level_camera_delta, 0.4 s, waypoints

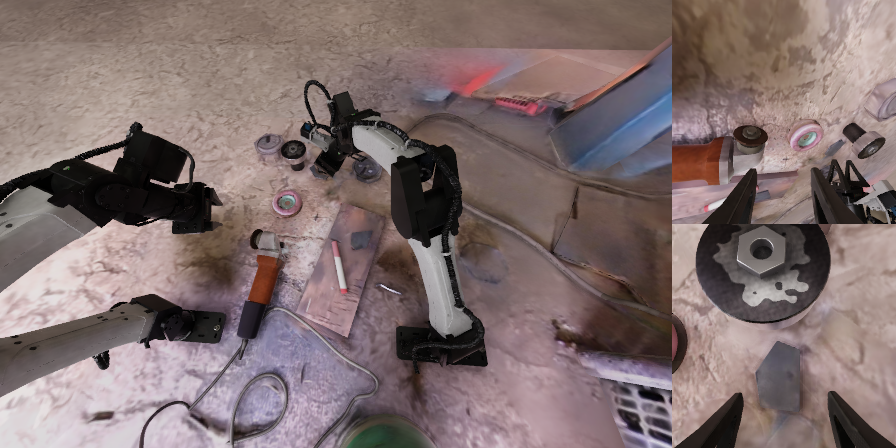R -53 576 477, -49 84 25, 43 -2 90, 69. L -293 471 243, 14 94 31, -3 -31 95, 44. Camera 626, -2 91 41, 100 3 0

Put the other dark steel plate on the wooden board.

R487510502501496505501 L500500500500500500501
